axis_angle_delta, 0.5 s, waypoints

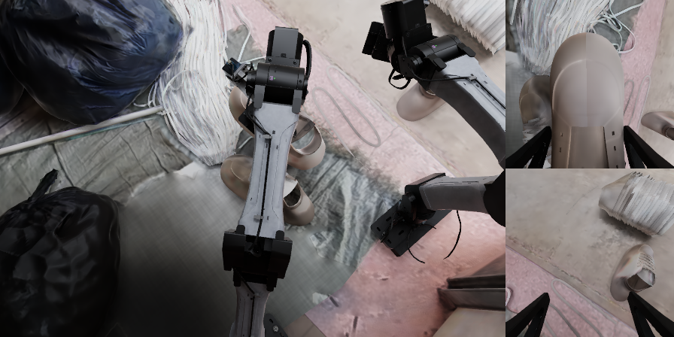R 302 -417 209, 40 -60 -69, -83 -56 2, 94. L 345 -95 205, 25 -17 -95, 15 -97 21, 82. Camera 88 157 933, 24 -19 -95, -62 -78 0

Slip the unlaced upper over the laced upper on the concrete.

right position: 1.7 3.8 2.0; rotation: -0.56 -0.17 0.81 12.6; gripper: 9.4
left position: 1.5 5.2 5.0; rotation: -0.44 -0.82 0.37 7.3; gripper: 7.6
